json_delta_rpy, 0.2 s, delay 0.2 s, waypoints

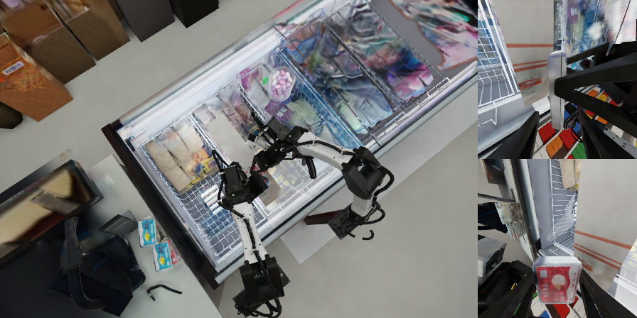R 362 -20 502, -1 75 -66, -2 -66 -75, 60. L 307 4 518, -3 -63 -78, 2 -78 63, 56. Camera 229 166 1620, 18 -14 -97, -60 -80 0

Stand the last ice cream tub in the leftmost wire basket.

{"right": {"position": {"x": 0.5, "y": 0.5, "z": 3.2}, "rotation": {"roll": 0.3, "pitch": -0.5, "yaw": 0.1}, "grip": 0.60}, "left": {"position": {"x": 5.5, "y": -1.9, "z": 0.1}, "rotation": {"roll": -0.8, "pitch": -1.5, "yaw": 0.1}, "grip": 0.44}}
